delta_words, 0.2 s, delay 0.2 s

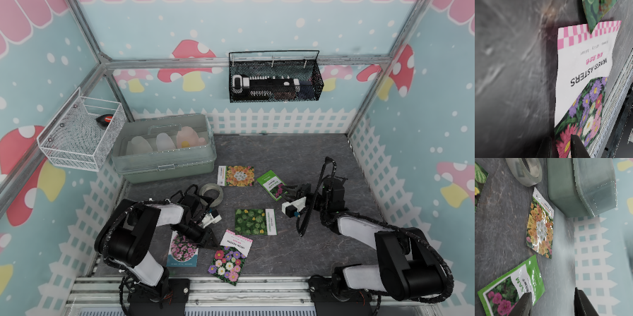R 186 751 434, -78 33 53, -5 -88 47, 33. L -80 864 260, 71 64 -30, 58 -77 -27, 15. Camera 881, 0 78 63, 100 0 0

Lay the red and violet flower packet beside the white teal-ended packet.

R right 0 tipaway 0 open 1 L right 7 down 8 near 10 tipleft 2 open 1
